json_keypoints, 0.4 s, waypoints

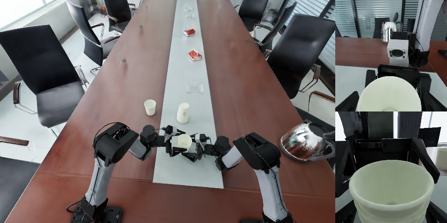R 331 -7 62, 9 100 -1, 100 -9 -2, 93. L 332 2 105, 9 -100 -1, -100 -9 1, 94. Camera -94 65 810, 66 4 -75, 8 -100 2
{"right": {"points": [320.4, -126.6, 63.3, 275.1, -1.9, 63.2, 387.5, -12.2, 61.0]}, "left": {"points": [320.7, 121.7, 106.5, 275.0, -3.0, 105.7, 388.3, 7.5, 104.9]}}

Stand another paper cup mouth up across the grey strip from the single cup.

{"right": {"points": [320.4, -126.6, 63.3, 275.7, -2.0, 63.2, 386.9, -12.2, 61.0]}, "left": {"points": [320.9, 121.8, 105.3, 275.9, -2.9, 104.5, 388.0, 7.5, 103.2]}}
